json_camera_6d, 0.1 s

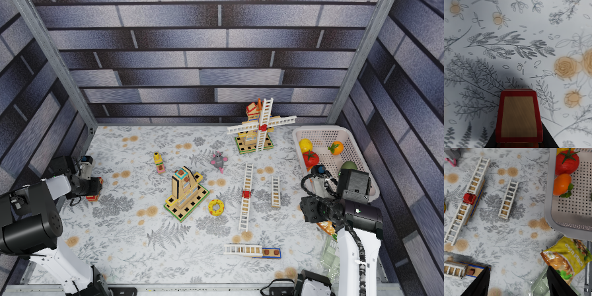R 267 166 731, -10 10 99, 99 -13 11, 58. L -504 155 979, -2 16 99, 100 -3 2, 31. Camera 874, 0 -64 -77
{"right": {"position": [0.267, 0.166, 0.731], "rotation": [-0.139, -0.987, 0.083, 0.985, -0.129, 0.111], "gripper": 0.058}, "left": {"position": [-0.504, 0.155, 0.979], "rotation": [-0.033, -0.986, 0.162, 0.999, -0.030, 0.024], "gripper": 0.031}}

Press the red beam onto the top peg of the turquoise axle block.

{"right": {"position": [0.267, 0.166, 0.731], "rotation": [-0.139, -0.987, 0.083, 0.985, -0.129, 0.111], "gripper": 0.058}, "left": {"position": [-0.503, 0.145, 0.968], "rotation": [-0.033, -0.986, 0.162, 0.999, -0.029, 0.024], "gripper": 0.000}}
